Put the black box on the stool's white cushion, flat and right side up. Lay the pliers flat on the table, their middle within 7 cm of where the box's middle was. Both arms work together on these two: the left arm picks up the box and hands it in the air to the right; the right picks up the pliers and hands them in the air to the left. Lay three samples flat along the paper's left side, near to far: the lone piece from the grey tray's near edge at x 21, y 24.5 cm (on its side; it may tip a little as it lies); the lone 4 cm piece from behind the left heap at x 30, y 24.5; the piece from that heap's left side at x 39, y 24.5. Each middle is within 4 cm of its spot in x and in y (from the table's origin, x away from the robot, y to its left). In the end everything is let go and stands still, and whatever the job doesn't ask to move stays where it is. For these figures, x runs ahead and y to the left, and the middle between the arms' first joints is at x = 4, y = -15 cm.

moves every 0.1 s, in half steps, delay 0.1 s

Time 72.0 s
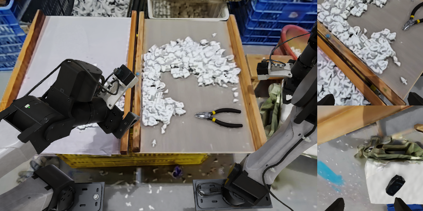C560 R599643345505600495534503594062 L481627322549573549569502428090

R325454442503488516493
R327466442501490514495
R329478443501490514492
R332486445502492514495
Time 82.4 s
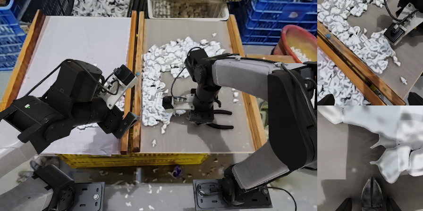C560 R533661331498600499508501600044 L481627322549573549569502428090

R497504505
R497504505
R497504505
R495504505
R495504505
R497504505
R497504505
R497504505
R495504505
R495504505
R495504505
R497504505
R497504505
R497504505
R495504505500498500460
R495504505500498500460
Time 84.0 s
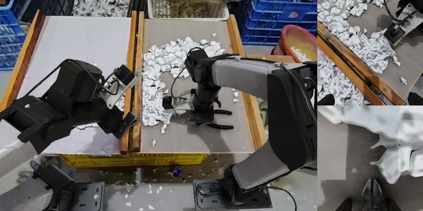C560 R533661331498600499508501600035 L481627322549573549569502428090

R496504503500498500476
R496504503500498500476
R498504502500498500476
R499454492496498499490
R499402482494498499490
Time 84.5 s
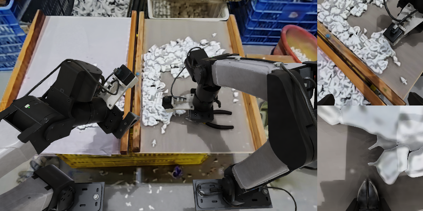C560 R533661331498600500509501600025 L481627322549573549569502428090

R496378489496498501490
R493370497504498501490
R495416495504498501490
R496460491500500500490
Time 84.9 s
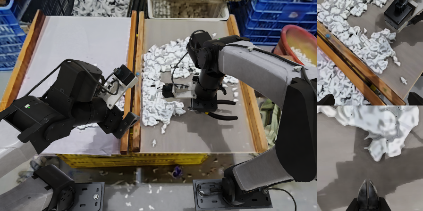C560 R532647334497600502508498600025 L481627322549573549569502428090

R502496487496500499490
R504512491495500497490
R503512491
R503510493
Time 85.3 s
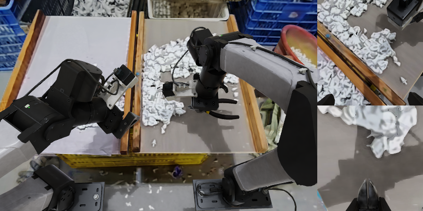C560 R532646332498600501508499600025 L481627322549573549569502428090

hold
hold
hold
R489486516502532502490 L506496511504488499500
R479472532505564503490 L512492522508478497500
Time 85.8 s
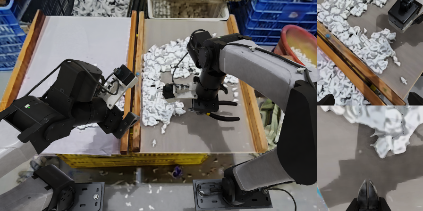C560 R533647331498600499509501600025 L481627322549573548570501428090

R473464543505594503490 L521488529511472494500
R470458548507608503490 L527486538513466494500
R475462543504614501490 L534486543515462491500
R481468540502614500490 L539482546518460489500
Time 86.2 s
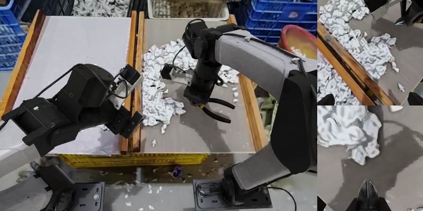C560 R529644339497600504548498588025 L485627323546571553574502433090

R485468541504614499490 L548464552522458484500
R485466543506614497490 L555446557525456479500
R485464543506614497490 L559446555525458479500
R485464543506614497490 L562440552526458477500
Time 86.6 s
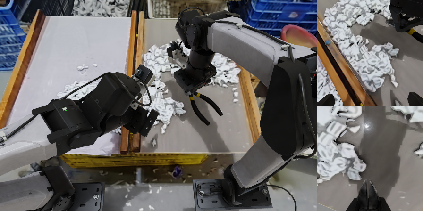C560 R524640347498600507590499545025 L494628326538568562583504445090

R489466543506614497490 L557444549527462479500
R491466540505612495490 L552454543523464482500
R491466538505608495490 L546456539522468484500
R489468539507602495490 L543458535520472484500
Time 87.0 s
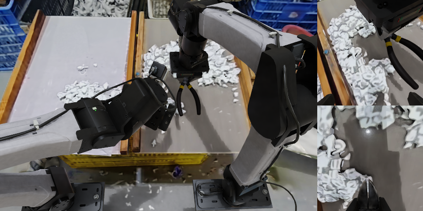C560 R521637355501600509600500493025 L502627329533563571589504455090

R493470530507582495490 L538460530518476487500
R496474525505562493490 L533464527514480487500
R502480514503534493490 L524466520512486490500
R505484507503512491490 L515468518511490492500
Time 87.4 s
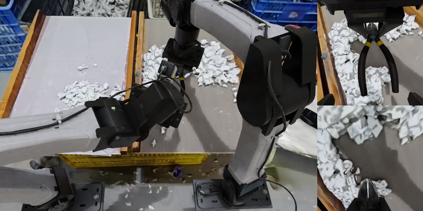C560 R518635360503599511592501460025 L506626331529560574592503461090

R506498497499500494490 L510484510507496495500
R503508493495498497490 L507500505504500499500
R501508494 L507500505
R501508494 L507500505
R503506493 L507500505
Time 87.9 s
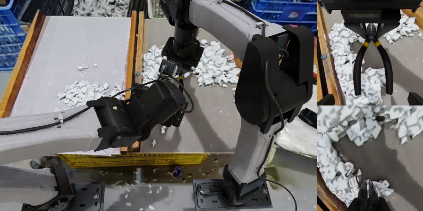C560 R518635360504599510591501459025 L506626331529560574592503461090

R503506495 L507500505
R503504495 L507500505
R501504496 L507500505
R501504496 L505502505
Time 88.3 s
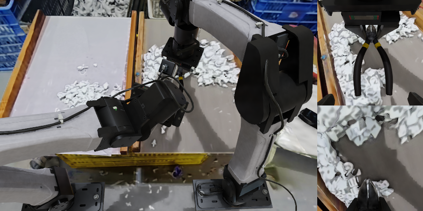C560 R518635360504599510591500459025 L507626331530560574592502461090

R501504496 L503502504
R503504495
R501504496
R501502496
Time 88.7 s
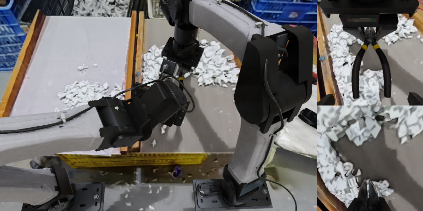C560 R518635360504599510591500459025 L507626331530559575592502461090

R501502496
R501502496
R501502496
R501502496
R501502496
R501502496
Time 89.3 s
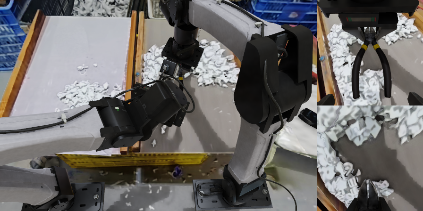C560 R518636360504599510591500459025 L507626331530559575592503461090

R501502496
R501502496 L518500531505498495500
R501500496 L537498560511498492500
R501502496 L534518565509498492500
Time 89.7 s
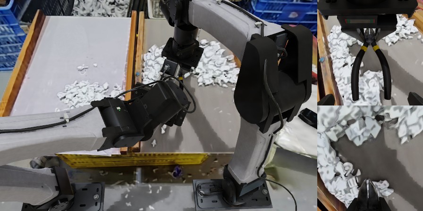C560 R518636360504599510591500459025 L509628334529558576592505461090

R501500496 L525524559507498493500
R501500496 L522520543504500491500
R501500496 L518530531501502494500
R501500496 L509524517
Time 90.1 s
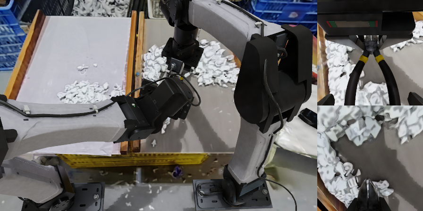C560 R518636360504599510591500459025 L511633341527556578593507464090

R501500496 L503512508495502497500
R501500496 L506498501497504494460
R501500496 L508496499495504493460
R501500496 L508496501495502493479
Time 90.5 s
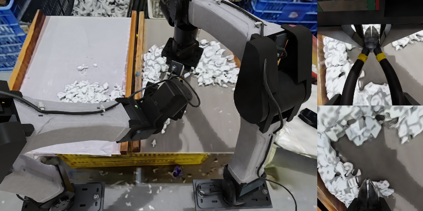C560 R518636360504599509591500459025 L511636341526557578593507464070

R503500495 L506496501497502492481
R503500495 L506494501497502492481
R503500495 L506496501497502492481
R503500495 L504496501497502492490
R503500495 L504496501497502492490
R503500495 L504494501497502492490
R503500495 L506496501497502492490
R503500495 L506494501497502492490
R503500495 L506494501497502492490
R503500495 L504494501497502492490
R503500495 L504494501497502492490
R503500495 L506494501497502492490
R503500495500498498536 L506494501497502492490
R503500495500498498536 L506496501497502492490
R502500498500500500529 L504494501497502492490
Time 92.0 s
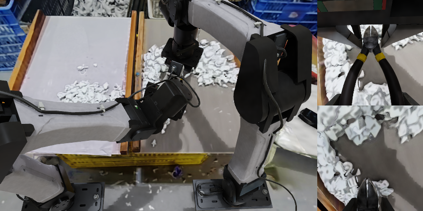C560 R518636359505600508592499460045 L511637341526557578593507463070

R501500508 L507492503497502492490
R501500514507504503500 L507490505497502492490
R499500516507504503500 L509490503497502492490
R499498516507504505500 L507488505497502492490
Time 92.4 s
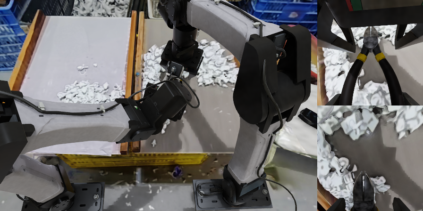C560 R519636357506600506592497462060 L511637341526558577593507463070

R522450531506498501506 L507488505499500492490
R545400547506492499506 L507488505499500492490
R583376564532482496511 L485464529504510487490
R623386565554476492509 L463440553509518482490
R648418532554472486512 L423438579511522482490
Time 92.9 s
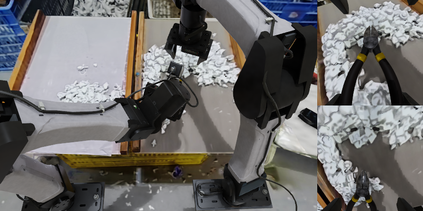C560 R525624363507599512595497468072 L509639342527559576592508462070

R644420531563466489507 L410430589515526481490
R627420540566466496510 L409444592511530484490
R613426543565466501507 L408464588508532490490
R589436545557474502508 L411464593508534490490
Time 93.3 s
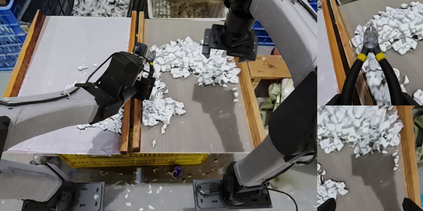C560 R550616358510596527598495480086 L486638358526560575593507463070

R569444543551480503505 L413458603513534492490
R530454545542490507500 L412462601508532490490
R506462546534496508500 L410458597506532491490
R493480542524500510500 L405460592504530489490
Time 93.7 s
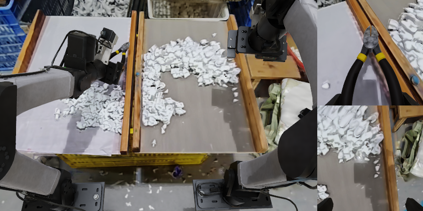C560 R562613357509593537599495487092 L460641374527564572592506460070

R494496534514504510500 L400470587500530490490
R494496534514504510500 L399476581498528490490
R494494536514504510500 L396478580498526488490
R494492534516504509500 L398476579500524488490
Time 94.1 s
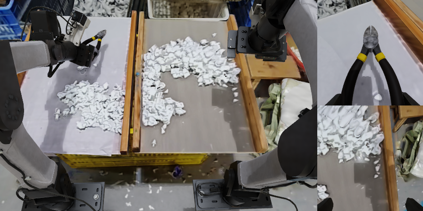C560 R562614357509593536599495487092 L440642388529567569591504458070

R494488534518504509500 L397476582502522487490
R493486532518504509500 L415494570506520489490
R493486532518504509500 L436510560508518488490
R494486534518504509500 L479532530508516488490
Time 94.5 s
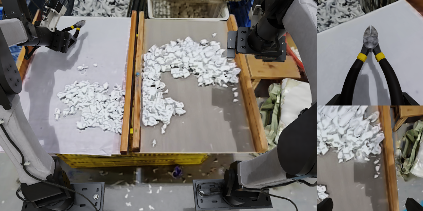C560 R562614357509593535599495487092 L419645402529567568590506456070

R494486534518504509500 L506542513510514486490
R493486532518504509500 L521524506512512486490
R493486532518504509500 L522508508514512487490
R494486534518504509500 L521500513514512487490
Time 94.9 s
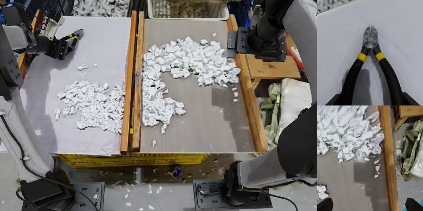C560 R562614357509593535599495487092 L416656403529570566590504456070

R494486534518504509500 L519498515514512487490
R494486534518504509500 L520492511512512486490
R493486532518504509500 L522486508510512486490
R493486532518504509500 L519490503506508487523
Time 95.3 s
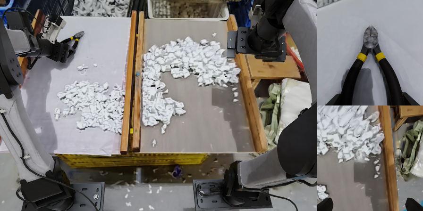C560 R562614357509593535599496487092 L415659403529569567590504456070

R495486531518504507500 L518500501502506489523
R495486531518504507500 L518500499500506490518
R495486531518504507500 L520504496498506488500
R495486531518504507500 L519504494498506488500
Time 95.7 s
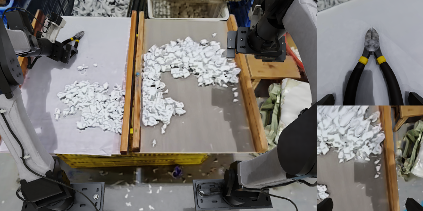C560 R562614357509593535599496487092 L415658404529568567590506456091

R495486531518504507500 L517504495498506488500
R495486531518504507500 L517504495498506488500
R497486531517504505500 L517504495498506488500
R499486529515504503500 L517504495498506488500
R502488522513502502500 L517504495498506488500
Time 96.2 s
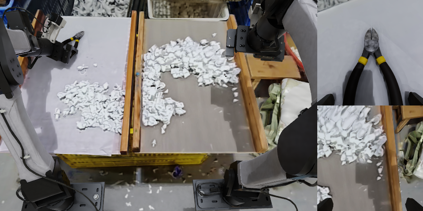C560 R561614359507592538599498486092 L415658404529568567590506456091

R501490518511502502500 L517504495498506488500
R503490518511502502500 L515502495498504488500
R503490516508502501500 L511500496499502492500
R503490516508502501500 L508498497499500494500
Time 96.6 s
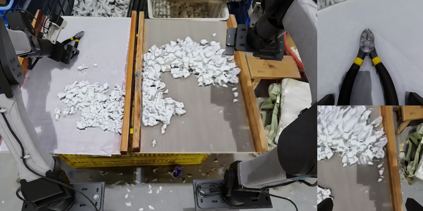C560 R561614359506592539599499486092 L417659404533567567589503454091

R505490515508502501500 L504498497
R505490515508502501500 L504500497
R504492513508502501500 L504500497
R505490515508502501500 L504500497
R505490515508502501500 L504500497
R505490515508502501500
R505490515508502501500
R505490515508502501500
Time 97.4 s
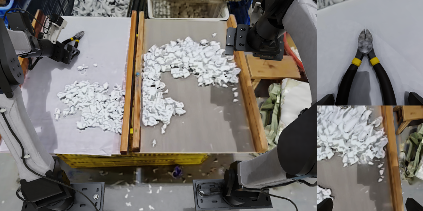C560 R561614360506592539599500486092 L417659404533567567589502454091

R502492514508500499500
R502492510506500499500
R503494506
R503496504
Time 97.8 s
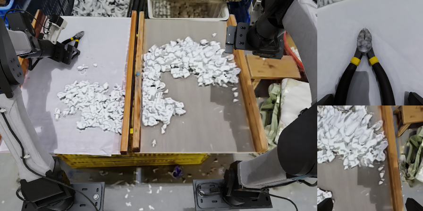C560 R561613361506591541599500486092 L418659403534567566589500454091

R503496504
R503496504 L506438489498506502500
R502496502 L514380477497510505500
R502496502 L522376453483528521493
R502496502 L528382438479546540493
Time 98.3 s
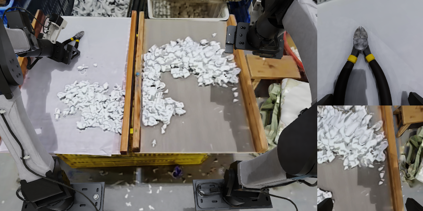C560 R561613361506591541599500486092 L419655401535569563588498453090

R502496502 L528440428466558549487
R503496504 L526510408448562552490
R502496502 L518532399443562555486
R502496502 L512538396441562555490
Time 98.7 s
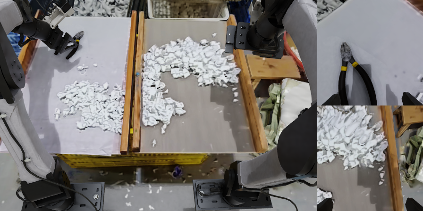C560 R561613361506591541599500486092 L424642397535581548572509432074

L508528395443562557485
L504512398447562558490
L501504402449562558486
L497502405449562558490
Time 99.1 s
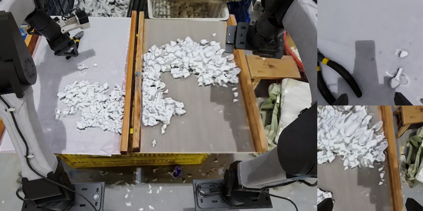C560 R561613361506591541599500486092 L429645388523595522547509412055

L494510422453558555486
L490514435457554552491
L489538449468536538494
L488556457480522526500
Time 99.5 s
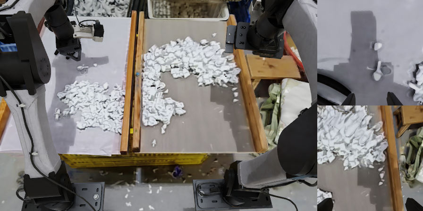C560 R561613361506591541599500486092 L433647383505600504521503402039

L481544461482510515500
L477520472488506512500
L476492502502504510500
L476492512506502509500
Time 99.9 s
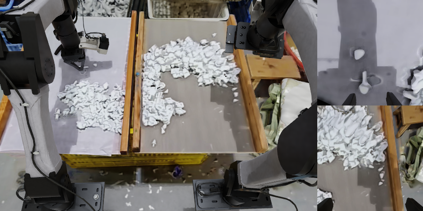C560 R561613361506591541599500486092 L434654379502600498517497402038

L475492509504502509500
L476490502501502508500
L477490496497502509500
L478490492497502509500
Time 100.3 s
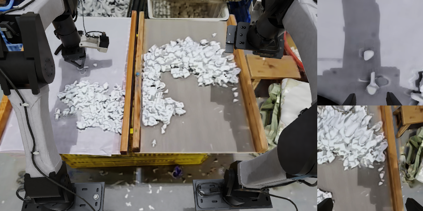C560 R561613361506591541599500486092 L434654381502600501517501402038

L480490491497502509500
L478490492496502509500
L477492488496502509500
L477490488496502509500
